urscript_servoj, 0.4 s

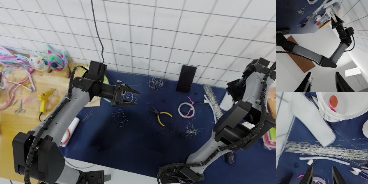R joints -41 118 105 -67 4 35, 317 -527 124, 7 -17 -98, -97 -23 -3, 34. L joints -20 98 79 -45 75 -80, 286 -44 256, -22 -95 -23, 75 -31 58, 42. Camera 24 -33 819, 46 -4 -89, -8 -100 0
servoj([-0.7223, 2.0538, 1.8270, -1.1774, 0.0779, 0.6149]) # right
rq_move(163) # right
servoj([-0.3426, 1.7187, 1.3863, -0.7857, 1.3153, -1.4005]) # left
rq_move(140) # left

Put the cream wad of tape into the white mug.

servoj([-0.5482, 1.9641, 1.6586, -1.1000, 0.1838, 1.0051]) # right
rq_move(146) # right
rq_move(141) # left
